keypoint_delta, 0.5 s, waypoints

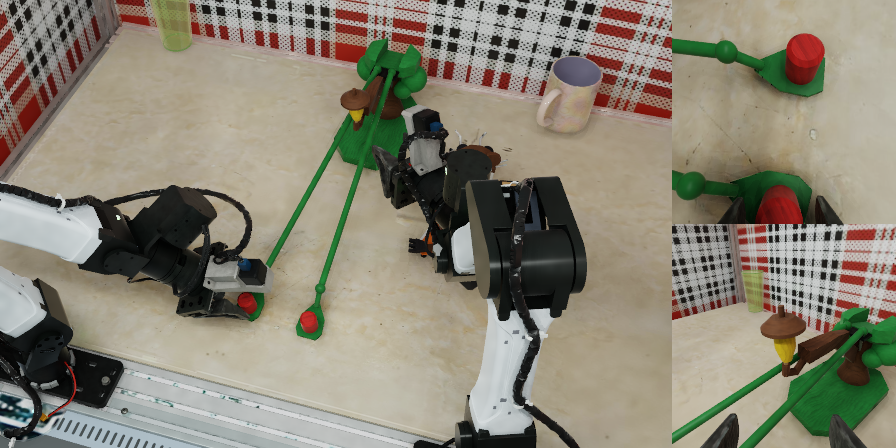R 88 791 807, -50 5 86, 86 2 50, 53. L -129 921 619, 65 76 7, -16 22 -96, 43. Camera 952, 0 77 64, 100 0 0

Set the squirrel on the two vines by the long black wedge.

R524450475546601508569614472 L470467497500501497501498506
